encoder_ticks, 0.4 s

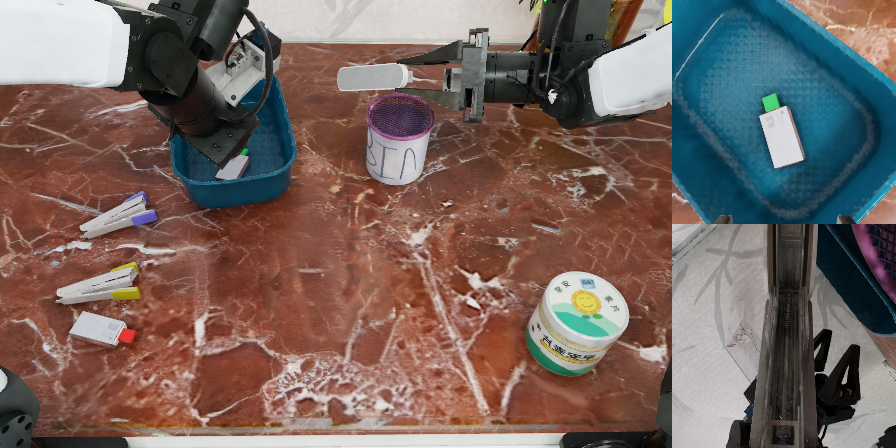R joints 10 109 57 32 -67 108, 399 -76 177, 20 97 -13, -61 2 -79, 29. L joints -29 91 61 -27 -11 14, 360 143 119, 55 -9 -83, -56 -78 -29, 47. Camera -164 24 571, 65 -2 -76, -1 -100 2
2164,3290,2692,2409,1291,3275,29,1717,3082,2738,1736,1920,2209,47

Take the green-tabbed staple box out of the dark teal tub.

2166,3300,2702,2401,1276,3269,0,1742,3205,2843,1643,1927,1964,47
